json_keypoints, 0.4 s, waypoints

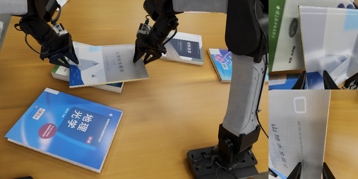R 367 -130 79, -3 39 -92, -1 -92 -39, 39. L 373 111 84, -1 -42 -91, 0 -91 42, 33. Camera -112 28 567, 58 -18 -80, -18 -98 9
{"right": {"points": [371.1, -176.6, 189.9, 367.6, -103.2, 90.6, 366.8, -157.2, 68.0]}, "left": {"points": [374.4, 161.2, 193.1, 373.6, 86.8, 95.3, 373.3, 134.5, 73.2]}}

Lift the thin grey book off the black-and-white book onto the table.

{"right": {"points": [344.6, -195.2, 214.6, 340.6, -112.3, 123.1, 344.3, -163.0, 95.4]}, "left": {"points": [342.4, 102.3, 222.1, 344.3, 16.8, 133.9, 347.2, 61.3, 106.5]}}
